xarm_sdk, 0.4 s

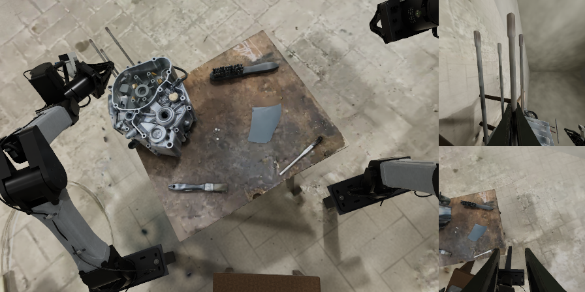R 277 -376 314, 49 2 -87, 1 -100 -1, 40. L 568 228 67, 57 -74 -34, 12 -34 93, 8. Camera -3 -3 843, 28 1 -96, -31 -94 -10
right.set_servo_cartesian([277.3, -375.5, 313.9, -179.3, -29.7, 0.3])
right.set_gripper_position(371)
left.set_servo_cartesian([568.4, 228.3, 66.7, 110.3, -5.9, 35.4])
left.set_gripper_position(71)

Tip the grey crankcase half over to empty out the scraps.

right.set_servo_cartesian([277.2, -375.5, 314.0, -179.3, -29.7, 0.3])
right.set_gripper_position(370)
left.set_servo_cartesian([570.8, 227.7, 91.6, 110.4, -5.4, 35.5])
left.set_gripper_position(0)
